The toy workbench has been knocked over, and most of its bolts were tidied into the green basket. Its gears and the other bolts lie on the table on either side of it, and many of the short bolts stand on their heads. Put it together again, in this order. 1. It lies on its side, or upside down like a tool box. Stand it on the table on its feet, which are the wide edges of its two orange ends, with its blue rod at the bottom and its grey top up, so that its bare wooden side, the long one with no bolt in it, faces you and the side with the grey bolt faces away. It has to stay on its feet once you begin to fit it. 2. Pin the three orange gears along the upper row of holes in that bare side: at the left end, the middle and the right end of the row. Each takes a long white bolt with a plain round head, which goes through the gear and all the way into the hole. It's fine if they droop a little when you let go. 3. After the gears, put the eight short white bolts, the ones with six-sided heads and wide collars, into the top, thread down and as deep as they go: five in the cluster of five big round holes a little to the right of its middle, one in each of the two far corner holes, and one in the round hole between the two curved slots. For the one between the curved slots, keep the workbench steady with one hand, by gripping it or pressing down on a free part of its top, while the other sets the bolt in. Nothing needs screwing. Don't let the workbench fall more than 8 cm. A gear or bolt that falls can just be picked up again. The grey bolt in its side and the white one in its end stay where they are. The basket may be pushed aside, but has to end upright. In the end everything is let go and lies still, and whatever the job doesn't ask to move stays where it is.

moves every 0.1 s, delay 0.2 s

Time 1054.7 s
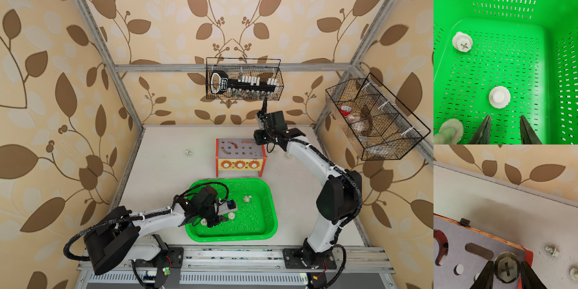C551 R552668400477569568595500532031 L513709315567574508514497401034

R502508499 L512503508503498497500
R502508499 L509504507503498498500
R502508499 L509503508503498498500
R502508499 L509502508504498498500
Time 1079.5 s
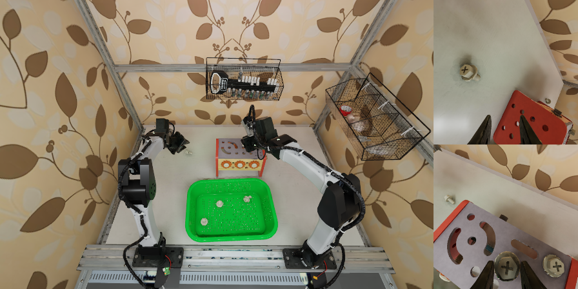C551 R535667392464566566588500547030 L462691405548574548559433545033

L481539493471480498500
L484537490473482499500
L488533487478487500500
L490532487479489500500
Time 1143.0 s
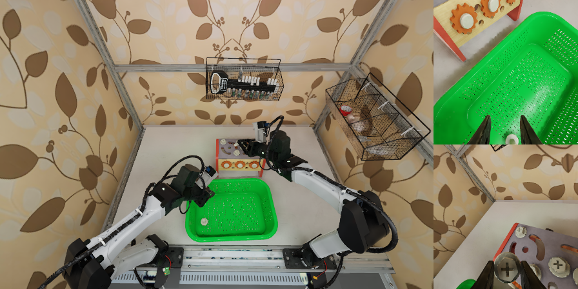C551 R528655381432530567571549551030 L496682331555576534565486426034

R507510498502497475490 L486520477495516524500
R506514499501496475490 L486519477495516524500
R506518499500495475490 L485519477495516523500
R507520499499494475490 L485518477494517523500
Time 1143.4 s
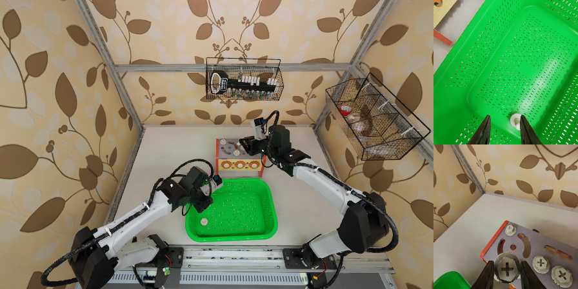C551 R530653381438540568578530554030 L494689325541589522554496416034

R507518499499494475490 L484517478494517523500
R507519499498493476490 L484517478494517523500
R506521498497493477490 L483515479494517521500
R506521497496495482490 L484511483495513517500
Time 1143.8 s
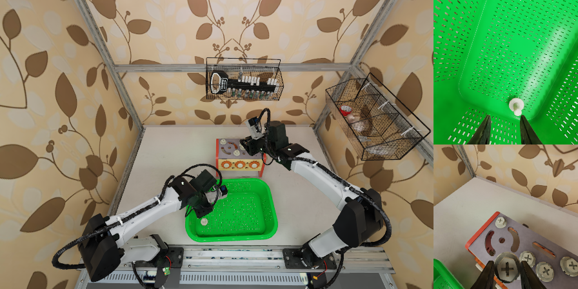C551 R531656382445552565580512559030 L492695319524596512539501408034

R506522496495497487490 L485507487496509513500
R506520496495498492490 L488504489496507511500
R505517498496499495490 L489503490496506510500
R504515499496500496490 L490503490496506509500
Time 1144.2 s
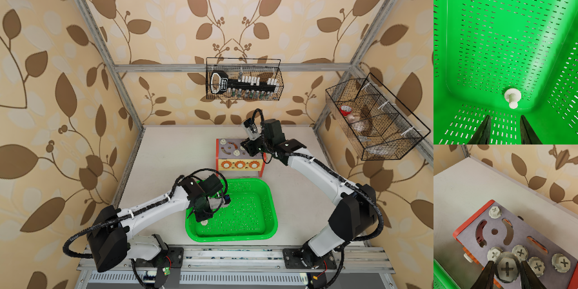C551 R532661383451561562578500562030 L490698315512599505526502403034

R505516499495501496490 L489503490496505509500
R505518499495501496490 L489503490496505509500
R506518500495501497490 L489503490496505509500
R505515499496500497490 L490502491497504507500
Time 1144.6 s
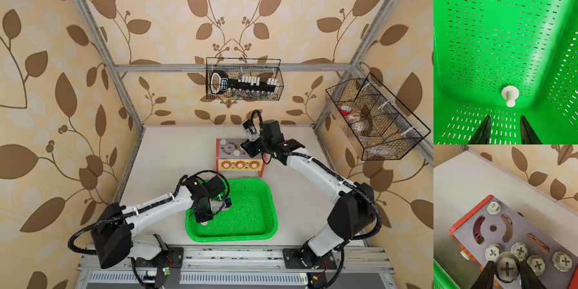C551 R533663383452563561578499562030 L489700314506600503520502402034

R505513498496500498490 L490500493498502506500
R504512497496500498490 L491499494498501505500
R503511497496500498490 L491499494498500505500
R503511497496500498490 L491499494498500505500
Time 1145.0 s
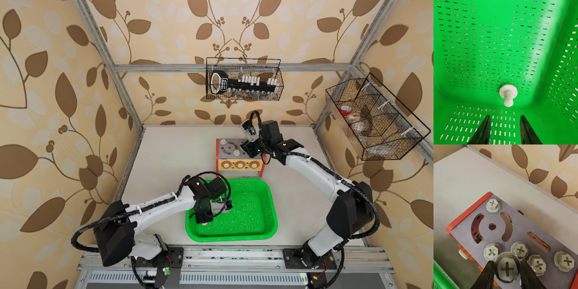C551 R533665383453564560578499562030 L489701313504600502516501401034

R504511497496500498490 L491499494498500505500
R503510498497500499490 L492499495498500504500
R503507498 L495500497498500503500
R502505498 L497500498
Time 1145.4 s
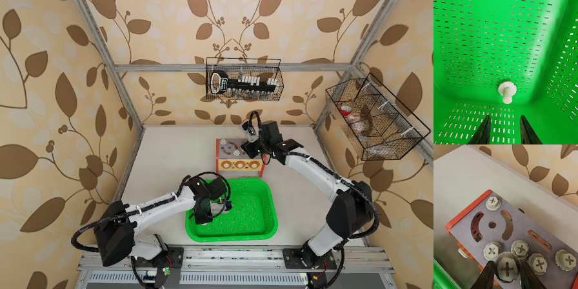C551 R533666383453565559578499562030 L487700312501600501516501401034

R501504498
R500502499
hold
hold
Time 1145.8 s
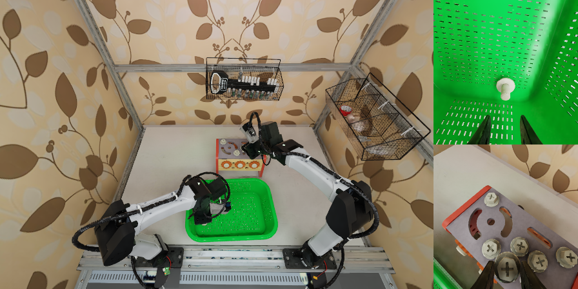C551 R534667382454567559578499562030 L486700311499600500516500401034

hold
hold
hold
hold
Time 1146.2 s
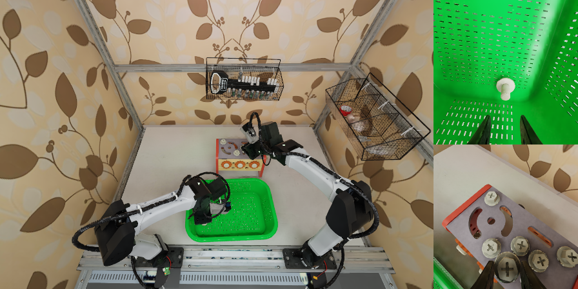C551 R534668382454567558578500562030 L486700311499600500516500401034

R500501501498500499490 L500510500
R501504501496500498490 L500518500
R501506501495500497490 L500524500
R501502502496500498490 L499522499
R500497502 L500519500
R500494501 L501517501
